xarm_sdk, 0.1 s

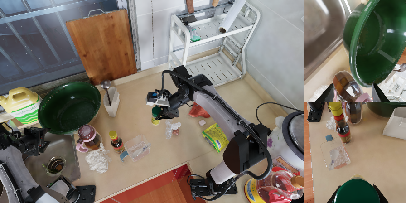R 265 -79 214, -4 68 -73, 100 5 -1, 40. L 212 390 166, 62 -16 -77, 75 -18 64, 50. Camera -112 -47 875, 55 -2 -83, -5 -100 -1
right.set_servo_cartesian([265.0, -79.1, 213.7, -179.2, -43.1, 92.5])
right.set_gripper_position(374)
left.set_servo_cartesian([211.9, 390.3, 166.2, 140.5, 0.4, 76.3])
left.set_gripper_position(466)

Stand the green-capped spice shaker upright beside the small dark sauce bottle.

right.set_servo_cartesian([272.5, -46.1, 238.8, -179.0, -44.8, 91.9])
right.set_gripper_position(329)
left.set_servo_cartesian([211.9, 390.3, 166.2, 140.6, 0.5, 76.3])
left.set_gripper_position(463)
